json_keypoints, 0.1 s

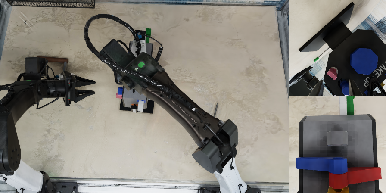R 376 13 198, 48 -5 -87, -9 -100 1, 76. L 343 174 107, 20 -91 -37, 75 -10 66, 31. Camera 33 -11 1002, 30 0 -95, 3 -100 1
{"right": {"points": [317.9, 18.4, 302.8, 380.2, 60.4, 197.7, 372.0, -35.0, 198.4]}, "left": {"points": [318.6, 283.1, 150.8, 362.0, 171.6, 123.5, 323.5, 176.7, 89.7]}}

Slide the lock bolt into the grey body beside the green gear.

{"right": {"points": [317.7, 18.4, 302.8, 378.3, 40.2, 197.9, 373.5, -14.7, 198.2]}, "left": {"points": [317.6, 285.2, 150.8, 344.4, 171.6, 115.1, 303.8, 176.0, 98.1]}}
